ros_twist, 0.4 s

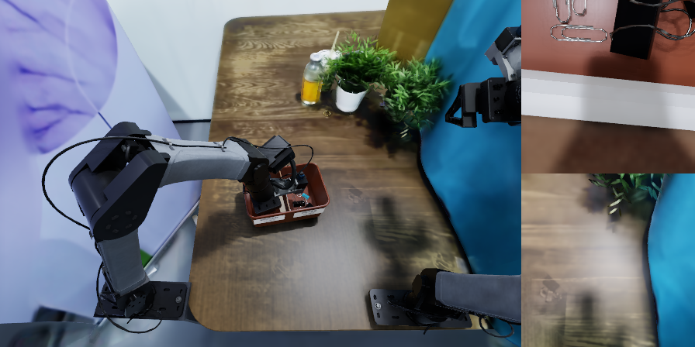R 277 -356 322, 49 0 -87, 0 -100 0, 89. L 243 19 18, 4 -18 -98, -95 -30 1, 8. Camera -73 4 667, 55 5 -84, 3 -100 -4

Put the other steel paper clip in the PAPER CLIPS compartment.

right_twist: {linear: {x: 0.000, y: 0.000, z: 0.000}, angular: {x: 0.00, y: 0.00, z: 0.00}}
right_gripper: {position: 0.091}
left_twist: {linear: {x: -0.004, y: 0.003, z: -0.004}, angular: {x: 0.03, y: 0.01, z: 0.01}}
left_gripper: {position: 0.006}
